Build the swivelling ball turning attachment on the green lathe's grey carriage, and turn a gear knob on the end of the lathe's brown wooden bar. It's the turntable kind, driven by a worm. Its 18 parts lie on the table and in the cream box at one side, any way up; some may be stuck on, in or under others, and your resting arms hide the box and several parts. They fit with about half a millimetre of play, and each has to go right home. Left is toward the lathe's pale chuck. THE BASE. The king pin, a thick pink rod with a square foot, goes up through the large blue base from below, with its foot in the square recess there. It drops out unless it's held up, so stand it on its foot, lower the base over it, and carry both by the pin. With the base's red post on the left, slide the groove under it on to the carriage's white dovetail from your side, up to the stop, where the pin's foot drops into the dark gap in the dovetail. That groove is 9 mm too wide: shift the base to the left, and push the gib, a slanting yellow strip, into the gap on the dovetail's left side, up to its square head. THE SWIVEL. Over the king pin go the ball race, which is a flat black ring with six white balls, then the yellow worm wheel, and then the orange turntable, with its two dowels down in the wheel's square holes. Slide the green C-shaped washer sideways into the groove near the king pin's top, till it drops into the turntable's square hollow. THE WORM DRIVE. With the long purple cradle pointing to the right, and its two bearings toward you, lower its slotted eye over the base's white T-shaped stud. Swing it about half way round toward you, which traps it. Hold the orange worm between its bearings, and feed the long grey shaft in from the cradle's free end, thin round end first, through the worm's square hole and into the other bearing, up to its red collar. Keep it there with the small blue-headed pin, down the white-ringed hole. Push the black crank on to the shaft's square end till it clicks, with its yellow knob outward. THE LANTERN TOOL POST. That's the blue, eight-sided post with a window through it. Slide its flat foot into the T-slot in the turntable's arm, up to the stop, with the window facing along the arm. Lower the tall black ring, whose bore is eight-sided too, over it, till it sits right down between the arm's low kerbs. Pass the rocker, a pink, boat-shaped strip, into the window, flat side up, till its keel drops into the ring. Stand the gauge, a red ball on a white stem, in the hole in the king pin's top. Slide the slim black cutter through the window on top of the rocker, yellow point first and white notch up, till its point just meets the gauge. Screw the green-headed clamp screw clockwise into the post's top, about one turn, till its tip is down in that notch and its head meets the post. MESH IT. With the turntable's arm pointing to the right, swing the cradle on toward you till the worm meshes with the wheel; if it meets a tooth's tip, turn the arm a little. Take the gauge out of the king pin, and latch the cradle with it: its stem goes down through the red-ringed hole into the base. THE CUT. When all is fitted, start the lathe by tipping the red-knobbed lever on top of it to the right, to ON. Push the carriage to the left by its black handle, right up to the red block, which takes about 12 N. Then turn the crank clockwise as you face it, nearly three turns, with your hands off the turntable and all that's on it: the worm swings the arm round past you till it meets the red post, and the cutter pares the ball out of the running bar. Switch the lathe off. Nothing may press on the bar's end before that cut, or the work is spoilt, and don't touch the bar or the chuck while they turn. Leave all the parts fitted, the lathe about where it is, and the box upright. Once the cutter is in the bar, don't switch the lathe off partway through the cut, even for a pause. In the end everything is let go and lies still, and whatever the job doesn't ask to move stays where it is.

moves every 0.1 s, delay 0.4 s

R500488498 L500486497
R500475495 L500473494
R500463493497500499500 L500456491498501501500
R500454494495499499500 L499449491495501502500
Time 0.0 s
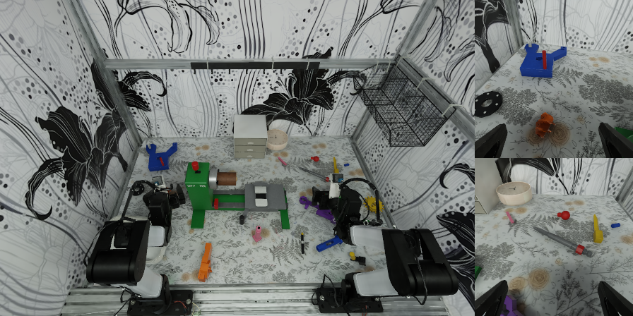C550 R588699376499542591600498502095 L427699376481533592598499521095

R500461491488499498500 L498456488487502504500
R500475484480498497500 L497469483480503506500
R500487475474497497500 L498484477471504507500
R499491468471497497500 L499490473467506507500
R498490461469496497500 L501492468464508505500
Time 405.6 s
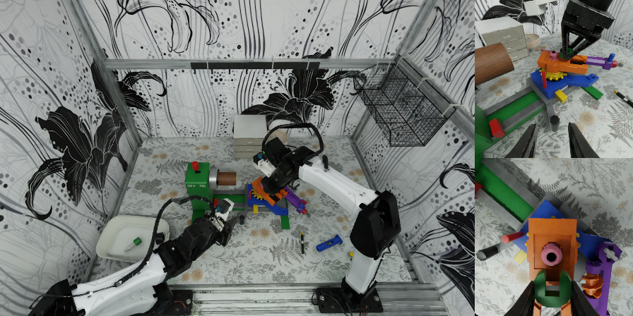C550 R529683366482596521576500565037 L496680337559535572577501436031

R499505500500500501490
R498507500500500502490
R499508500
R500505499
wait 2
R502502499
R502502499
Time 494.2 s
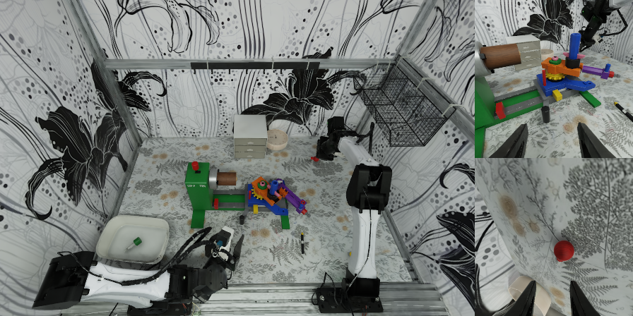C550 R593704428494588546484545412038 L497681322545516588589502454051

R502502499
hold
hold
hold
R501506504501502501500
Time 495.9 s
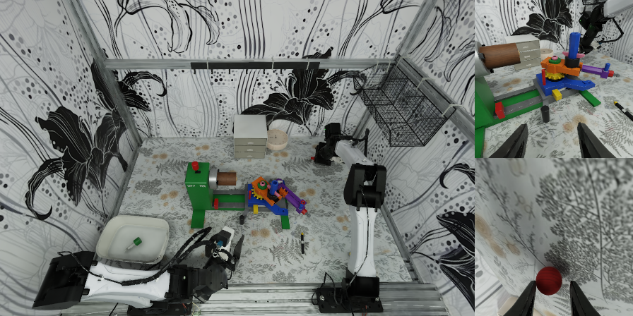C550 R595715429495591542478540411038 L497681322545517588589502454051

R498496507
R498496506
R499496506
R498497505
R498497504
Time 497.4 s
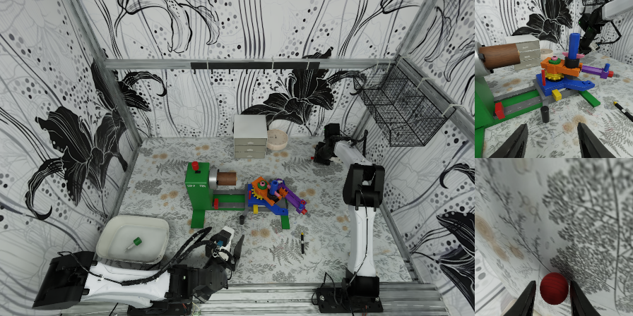C550 R595716431495589545477542412038 L497681322545517588589502454051

R500501499500500500475
R500501499499500500475
R500501499499500500486
R499501499499500500486
R500501499499500500486
R500496499
R500491499
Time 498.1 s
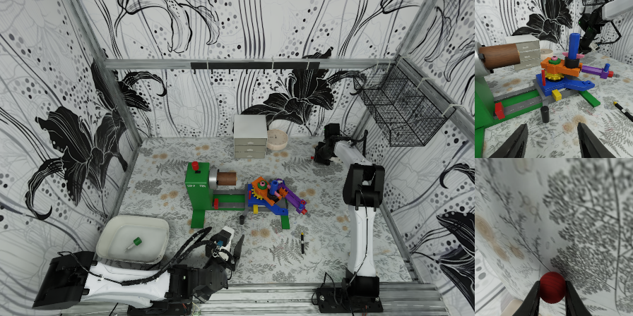C550 R595716431495589545477543412027 L497681322545517588589502454051

R500476499
R500462501
R500467501
R500480498
R499497494
R499500494
R500498497
R500497498
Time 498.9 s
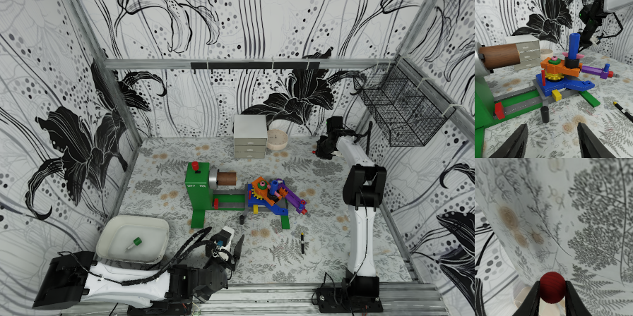C550 R595707433495589546477544413027 L497681322545516588589502454051

R500497499
R500496500
R500496501
R500496501
R500496501
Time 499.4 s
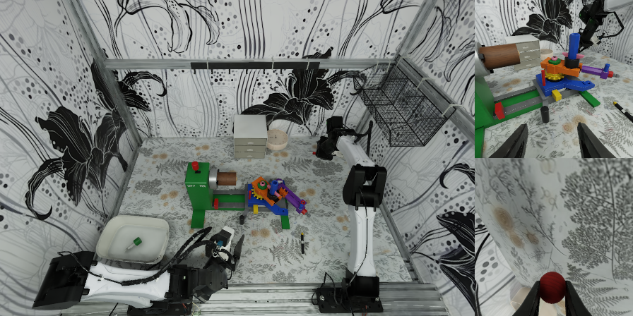C550 R595708431495590543477541412027 L497681322545516588589502454051

R500496502
R500496502
R500496502
R500496501
R500497501
R500498501
R500498501
R500498501
R500498501
R500498501
R500498501
R500498501
R500498501
R500498501
R493482497502498497490
R485465493504497494490
R473443485506494489490
R462424477507492486490
R452421469506489482490
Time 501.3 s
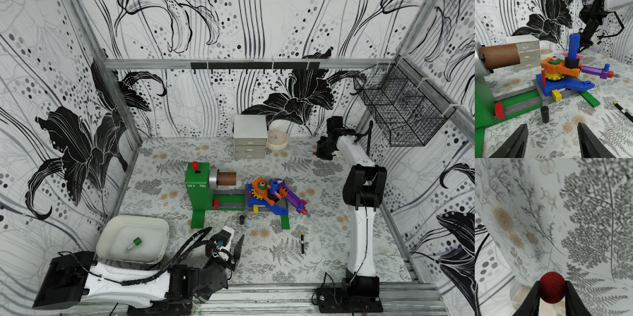C550 R595707431496590543477541412027 L497681322545516588589502454051

R449430463504488479490
R448449455500487476490
R449463450497487473490
R449471446496486470490
R451472445497486468490
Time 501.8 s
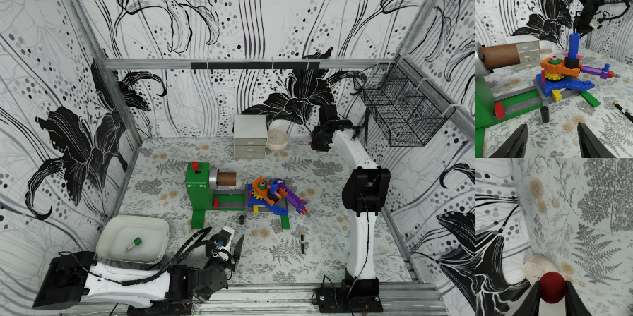C550 R582683426503585553491553416027 L497681322545516588589502454051

R453472441499485466490
R456471440500484465490
R459474437501483461490
R461476436501482459490
R466492440500482456490
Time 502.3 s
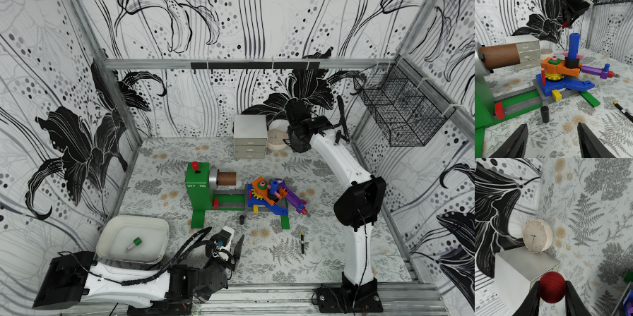C550 R557666411514580558521555419027 L497681322545516588589502454051

R470504445498483454490
R481517458497486457490
R488524470497489460490
R495531482496492466490
R498532489495495470490
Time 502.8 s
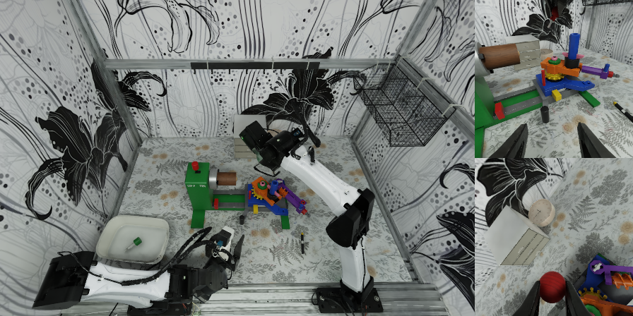C550 R530656384528567568566539435027 L497681322545516588589502454051

R499528492496496476490
R499523492497496480490
R500523492498496483490
R501526494498497486490
R503522497498498488490
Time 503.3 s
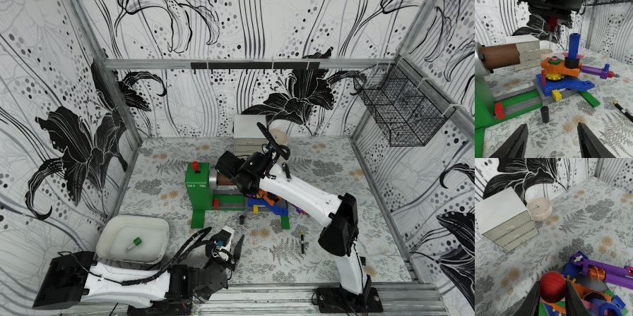C550 R522662374539557573583513446027 L497681322545516588589502454051

R502514500499499491490
R502508500499499493490
R502508500499499493490
R502508499499499493490
R502508499499499493490
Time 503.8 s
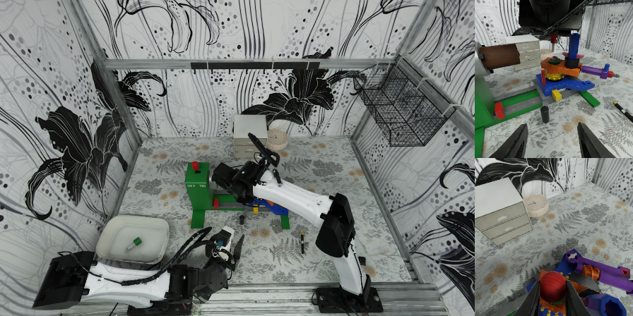C550 R522668371543554573585503448027 L497681322545516588589502454051

R502508499499499493490
R501508499498499494490
R500507499499500496490
R500504499
hold
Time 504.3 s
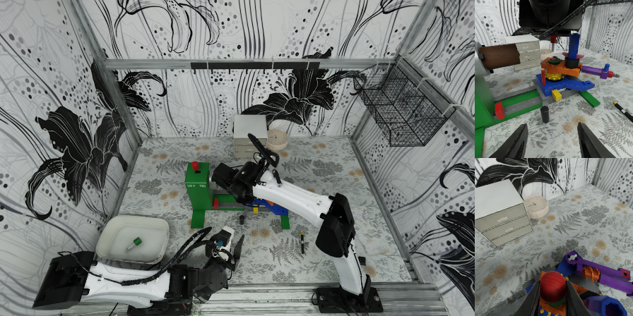C550 R522668372543552573586501448027 L497681322545516588589502454051

R502499499
hold
hold
hold
hold
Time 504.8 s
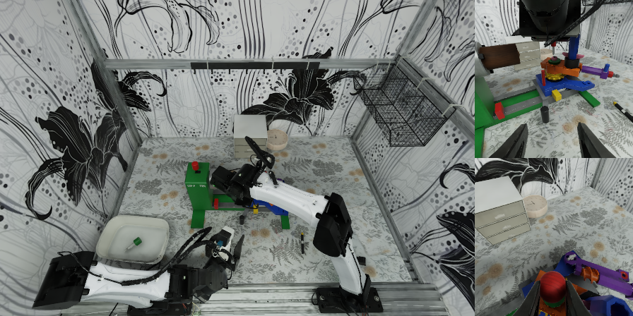C550 R522670372545551573586497449027 L497681322545516588589502454051

hold
R500502500504500498490
R500504500508500495490
R499505499510500495490
R497501500508499498490
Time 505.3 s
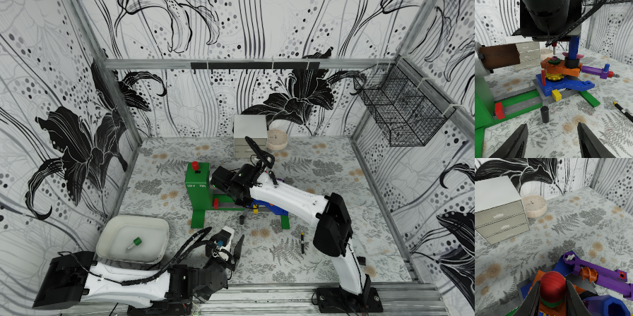C550 R522670371545551573586496449027 L497681322545516588589502454051

R497497502506500501490
R498497503504500502490
R498498502503500503490
R499498502502500502490
R499498501
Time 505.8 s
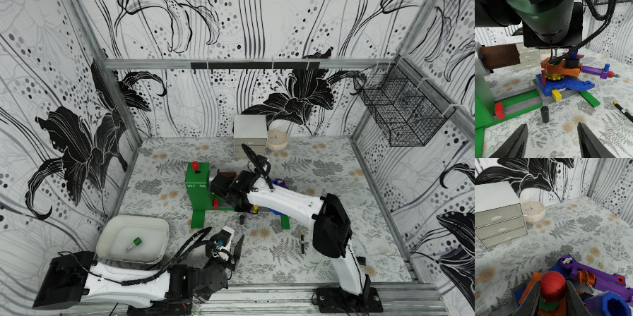C550 R523672370548543576586493449027 L497681322545516588589502454051

R500496501
R500496500
R500497500
R500497500
R501497500
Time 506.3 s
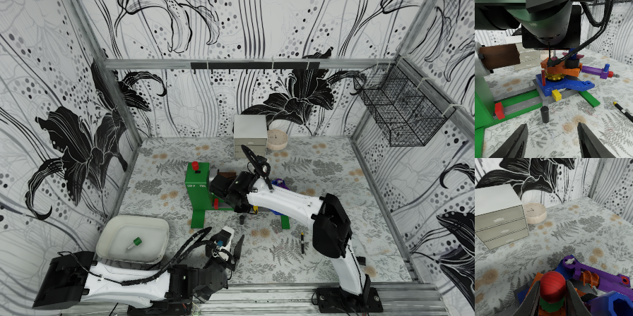C550 R522672371548542577586496449027 L497681322545516588589502454051

R501497500
R500497500
R500497500
R500497500
R500497500
R500497500
R500497500
R501497500
R501498500
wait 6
R500502500
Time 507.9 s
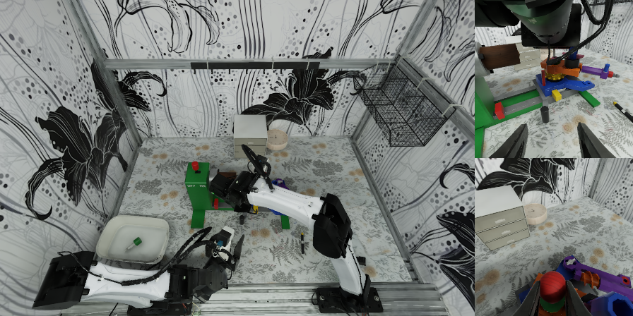C550 R522671371547542577586497449027 L497681322545516588589502454051

R500504500
R500506500
R500507500
R500509500
R501510500
R500509500
R500507500
R500505500
R500505500
R500505500
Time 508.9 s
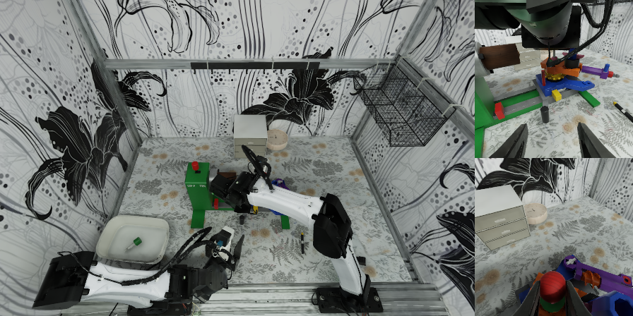C550 R522672371547542577586497449027 L497681322545516588589502454051

R500504500
R500504500
R500503500
hold
hold
hold
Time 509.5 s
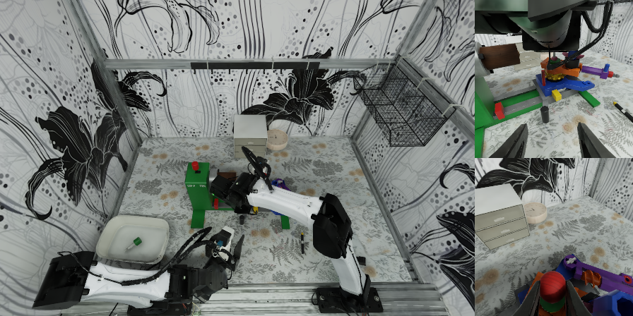C550 R522673371547542577586497449027 L497681322545516588589502454051

hold
R500501500
R500504500
R500506500
R500508500
R500508500
R499508500
R499508500
R499508500
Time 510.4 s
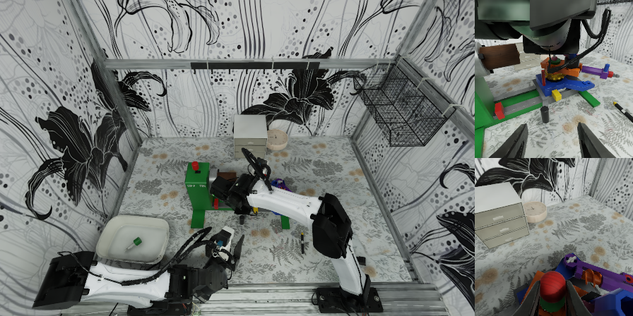C550 R522675371547542577586497449027 L497681322545516588589502454051

R500509501
R500507501
R499505501
R499504500
R499504500
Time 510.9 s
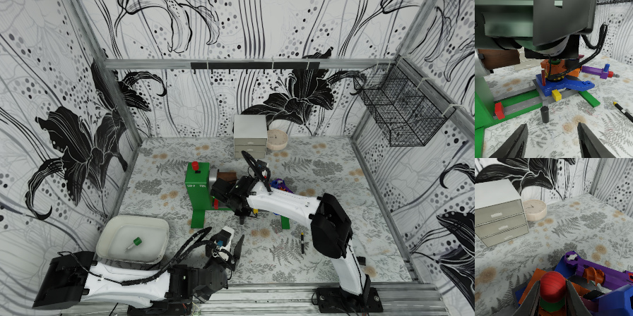C550 R522677371547542577586497449027 L497681322545516588589502454051

R499504500
R500504500
R499504500
R500504500
R500504500
R500504500
R499504499
R499504499
R500504500
R500504500
R500503500
R499504499
R500503499
R500503500
R500503500
R500503500
R499503499
R499503499
R499503500
R500503500
R499503500
R500501500
R501499500500500500490
R501499501501500500514
R500499500500500500511
R500499500500500500508
R500495501
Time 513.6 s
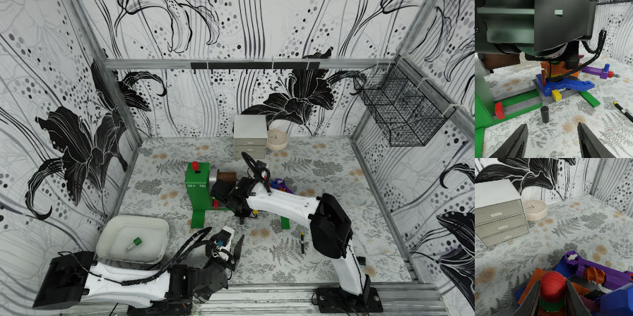C550 R522678371547541578586497449027 L497681322545516588589502454051

R501494501
R501493501
R498491496
R496489492
R494488490
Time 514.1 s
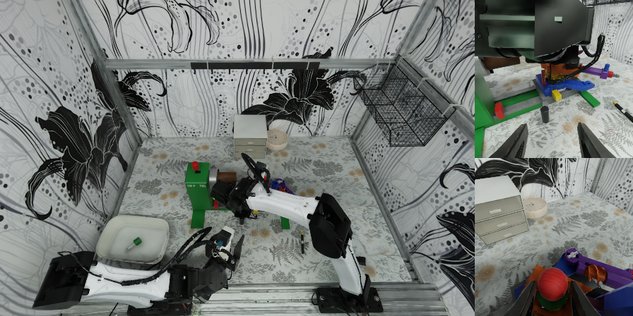C550 R522679371547542577586497449038 L497681322545516588589502454051

R495490491
R495491491
R497491492
R496490492
R495490492
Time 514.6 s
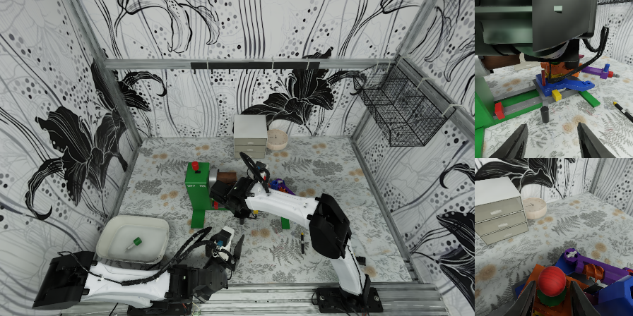C550 R521678370547542577586497449038 L497681322545516588589502454051

R495490491
R497491493
R499492495
R500492498
R500493499
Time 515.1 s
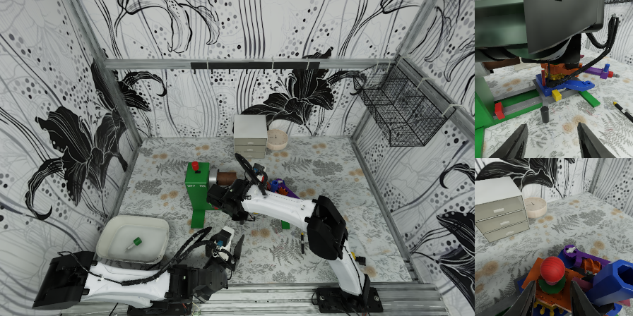C550 R520677367547542577586496449038 L497681322545516588589502454051

R499493499
R499494499
R499495499
R499497500
hold
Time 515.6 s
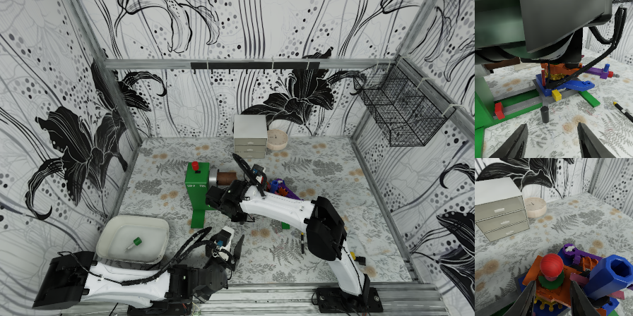C550 R520676366548542577586496449038 L497681322545516588589502454051

hold
hold
R500482501504500505500 L503503493497500500500
R499465501507500510500 L507506486494500501500
R507444496507499517500 L508505477491498502500
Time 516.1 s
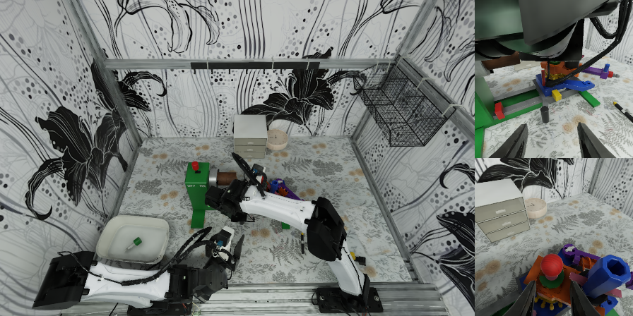C550 R519675365547542577586497449038 L497681322545516588589502454051

R518426490507499524500 L505503473491496503500
R538427476501496527490 L497497471493494504500
R553439466495494528490 L489494471496493505500
R560467456489488526495 L484483470500495504500
R558485454486485526500 L481472469503498502500
R550504450486480526500 L481458465501507498500
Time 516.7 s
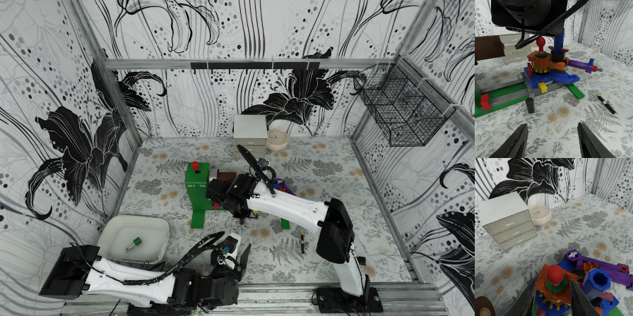C550 R521662364541544580586512450036 L503680313549524584587497450051

R542511448488476527500 L483448461498515496500
R529528447491471525500 L486452484497510501500
R518538447493467524500 L489458508498501508500
R499553455493466518500 L491483530503488517500
R485560463492466513500 L491502537506482523500
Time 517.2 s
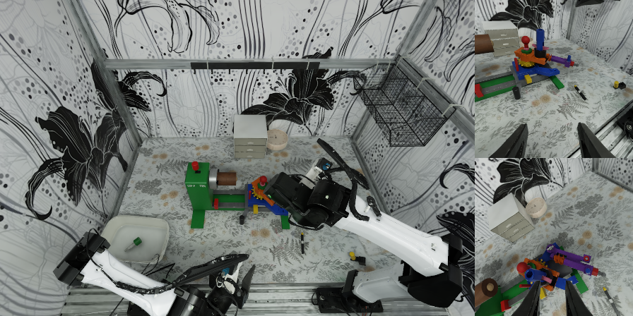C550 R548649345515561578584533457028 L504669295556528578582490444051

R474566475489470505500 L491512526506487521500
R471570482485474498500 L491512514504493515500
R474569487482480491500 L490505505502499507500
R479568490480485485500 L492500503501500504500
R487563491479490482500 L494499502
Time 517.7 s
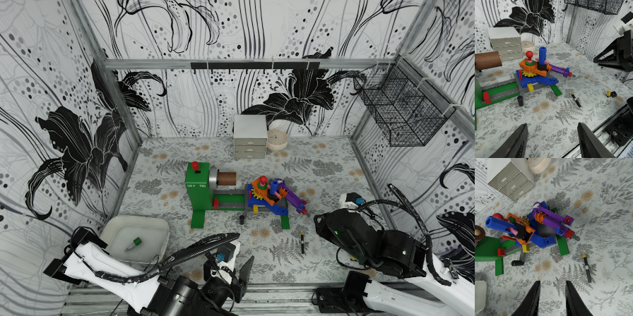C550 R561669325479571567586546478028 L503655299550532580586492450051

R493558490481493482500 L494500502501500503500
R497545490485494487500 L496500501
R499536490488495490500 L497500501
R497521493493496497500 L498500501
R495511496496497501500
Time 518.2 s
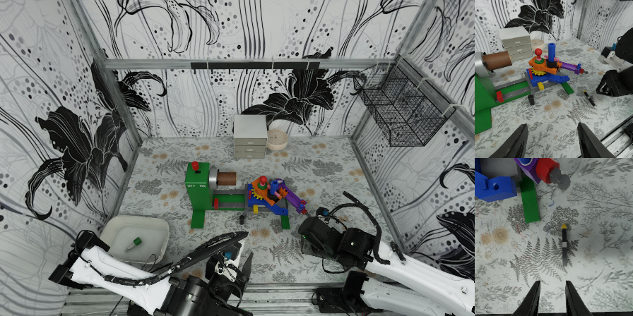C550 R559699319494592538598514483028 L502657301545534583588499453051

R494504497499497504500
R493503498499497505500
R493503498499497505500
R494503498499497505500
R495502498499498504500
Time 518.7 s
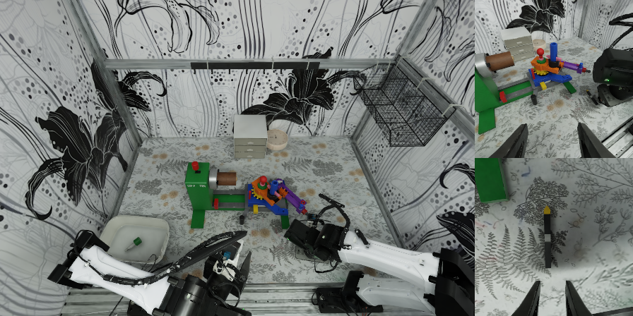C550 R560709316509596526599495485028 L501657301544535583588501453051

R496501499500499503500
R498500500
hold
hold
hold
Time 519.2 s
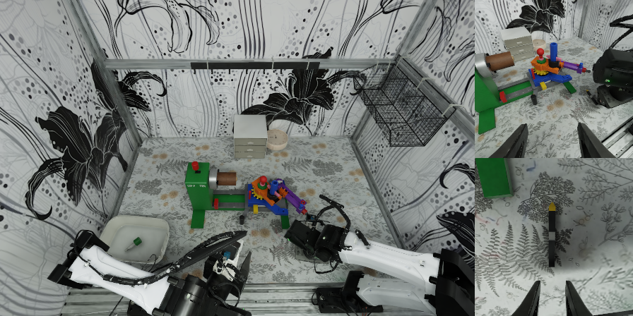C550 R559710316505597525599498487028 L501657301544535583588501453051

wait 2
R501507502
R502512504
R502515505501500499500
R501514506
R499512507
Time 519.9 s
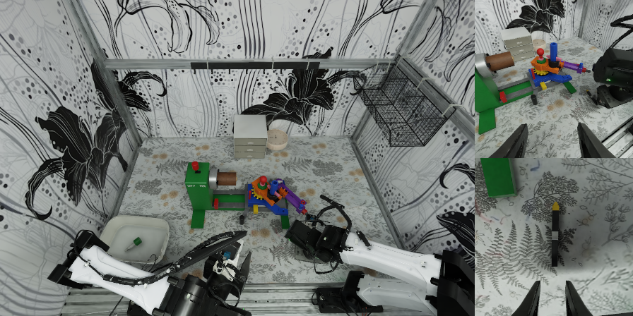C550 R559710316504597525599500487028 L501657301544535583588501453051

R499510507
R500509507
R500509506
R501510506
R501507505
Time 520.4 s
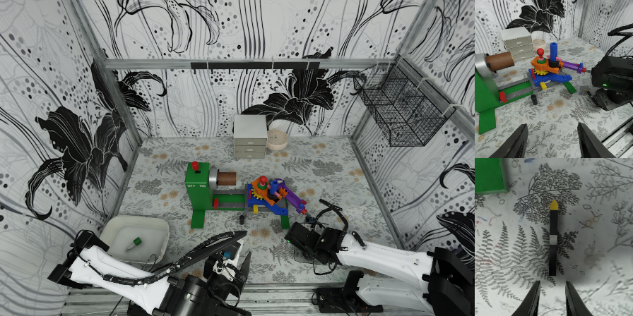C550 R559715316504597525599499488028 L501657301544535583588501453051

R501504504
R500502503
R501502503
R501502502
R502502502
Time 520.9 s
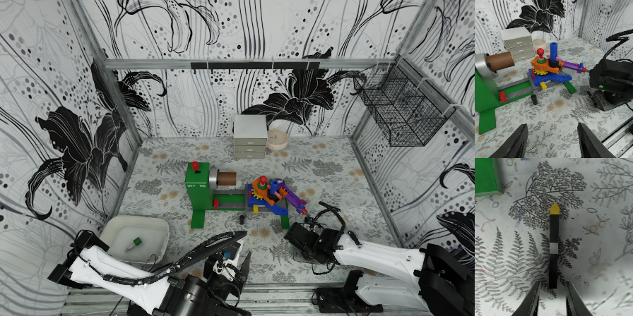C550 R559718317504597526599499488028 L501657301544535583588501453051

R502501501
hold
hold
hold
R501503501
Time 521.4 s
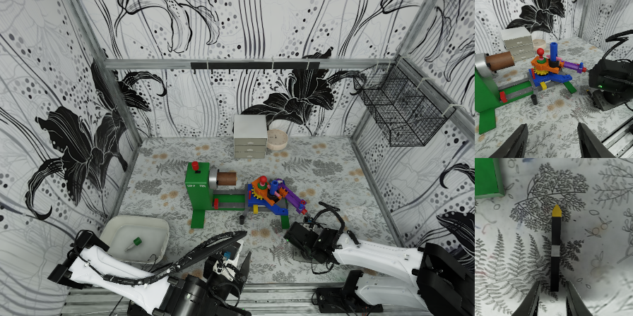C550 R559719318504596526599499488028 L501657301544535583588501453051

R501505501
R501508501
R501509501
R500506502
R500500500
R500500500
hold
